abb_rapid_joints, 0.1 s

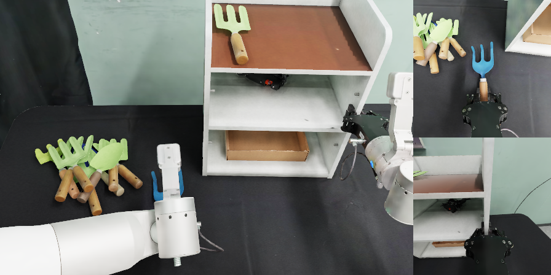R joints 11 13 -27 -111 24 33 -38, 553 -149 216, 98 -5 -21, -5 -100 0, 11. L joints -64 60 99 -116 -113 4 62, 402 234 27, 52 7 -85, 13 -99 0, 23. Camera 0 197 719, 69 -5 -72, -4 -100 3
T_ROB_R: MoveAbsJ [11.2,12.9,-26.9,-111.2,23.6,32.9,-37.6], vmax, fine, tool0;
T_ROB_R: g_MoveTo 11.1;
T_ROB_L: MoveAbsJ [-64.1,60.3,99.1,-116.4,-113.2,4.5,61.7], vmax, fine, tool0;
T_ROB_L: g_MoveTo 22.8;

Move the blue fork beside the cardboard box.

T_ROB_R: g_MoveTo 0.0;
T_ROB_L: MoveAbsJ [-63.7,59.7,99.4,-115.7,-112.8,4.1,61.4], vmax, fine, tool0;
T_ROB_L: g_MoveTo 0.0;
